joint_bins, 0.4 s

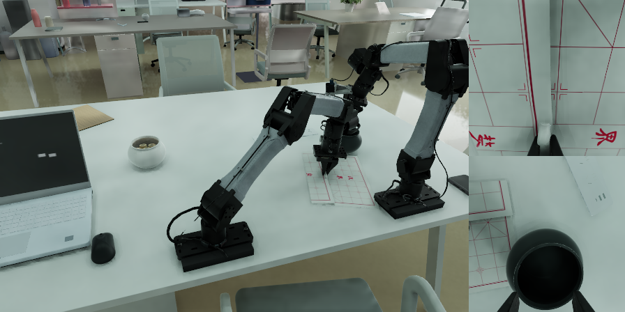R joints 0 88 74 -59 -10 -61, 331 -280 163, 28 17 -94, 86 -48 17, 47. L joints -67 146 128 -73 0 -44, 193 -138 19, 0 1 -100, -39 -92 -1, 8. Camera -555 434 631, 81 -26 -53, -30 -95 1

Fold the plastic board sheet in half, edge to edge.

128 128 128 128 128 128 127 137 84 93 131 128 136 0
